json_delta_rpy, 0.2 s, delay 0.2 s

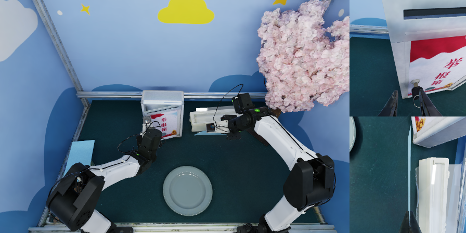R 385 -165 188, 37 34 -86, 90 8 42, 1. L 402 157 166, 92 9 -38, 10 -99 1, 30. Camera -125 56 895, 64 -2 -76, -1 -100 1

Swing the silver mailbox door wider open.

{"right": {"position": {"x": -9.8, "y": 11.5, "z": 8.4}, "rotation": {"roll": 4.3, "pitch": 1.2, "yaw": 2.3}, "grip": 0.00}, "left": {"position": {"x": -1.7, "y": 8.3, "z": 4.7}, "rotation": {"roll": 0.0, "pitch": -0.4, "yaw": -7.7}, "grip": 0.18}}
